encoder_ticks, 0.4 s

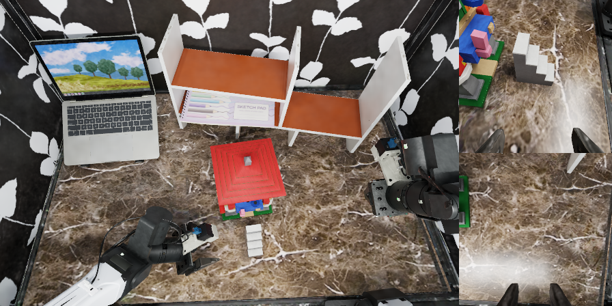R joints 5 64 75 -77 2 -1, 232 -288 246, 41 -1 -91, 9 -99 5, 31. L joints -33 65 17 1 38 27, 163 77 80, 12 -82 -56, -97 -21 10, 64. Camera 22 40 818, 49 -2 -87, -3 -100 1
2108,2773,2897,1176,2072,2037,31,1675,2783,2247,2054,2485,2352,64

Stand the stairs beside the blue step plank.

2060,2796,2930,1141,2044,2054,32,1817,2716,2508,1552,2267,2181,64
